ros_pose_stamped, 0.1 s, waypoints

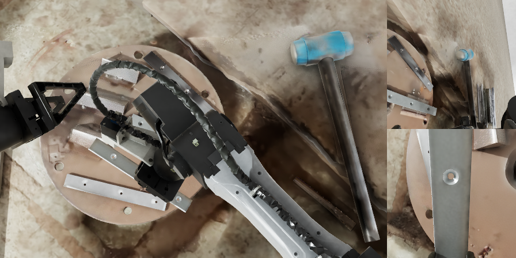R 252 72 164, -7 44 -90, 85 -45 -29, 23. L 341 179 295, 56 -71 -43, -4 -54 84, 76. Camera 87 0 1049, 27 0 -96, 0 -100 0
right_pose: {position: {x: 0.2524, y: 0.0722, z: 0.1636}, orientation: {x: -0.848, y: -0.478, z: -0.080, w: 0.214}}
right_gripper: {position: 0.0232}
left_pose: {position: {x: 0.3408, y: 0.1785, z: 0.2947}, orientation: {x: 0.837, y: 0.122, z: 0.265, w: 0.462}}
left_gripper: {position: 0.0762}

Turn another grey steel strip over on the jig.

right_pose: {position: {x: 0.2529, y: 0.0715, z: 0.1988}, orientation: {x: -0.838, y: -0.405, z: -0.154, w: 0.331}}
right_gripper: {position: 0.0000}
left_pose: {position: {x: 0.3463, y: 0.1578, z: 0.2984}, orientation: {x: 0.805, y: 0.114, z: 0.278, w: 0.511}}
left_gripper: {position: 0.0763}
